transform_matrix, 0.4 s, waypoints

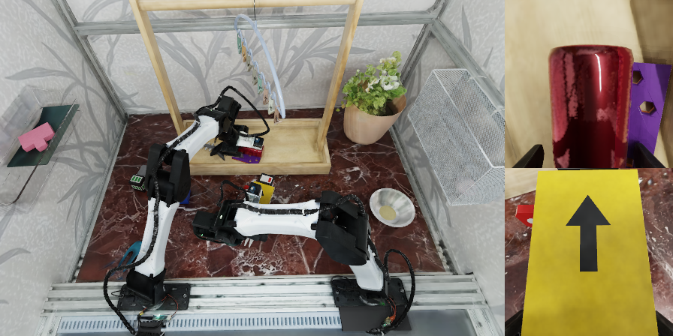R 202 21 90, 57 -23 -79, -38 -93 0, 92. L 507 51 52, 25 -37 -89, -89 28 -36, 70. Camera -145 2 867, 56 1 -83, -2 -100 -3
right matrix: 0.728 -0.380 0.571 0.202 -0.298 -0.925 -0.235 0.021 0.617 0.001 -0.787 0.090; gripper: 0.092
left matrix: -0.383 -0.891 0.245 0.507 -0.885 0.278 -0.373 0.051 0.264 -0.360 -0.895 0.052; gripper: 0.070

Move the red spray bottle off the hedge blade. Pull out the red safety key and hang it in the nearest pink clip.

right matrix: 0.728 -0.379 0.570 0.202 -0.296 -0.925 -0.237 0.020 0.618 0.003 -0.786 0.090; gripper: 0.033
left matrix: -0.390 -0.890 0.238 0.507 -0.882 0.286 -0.375 0.050 0.265 -0.356 -0.896 0.051; gripper: 0.009
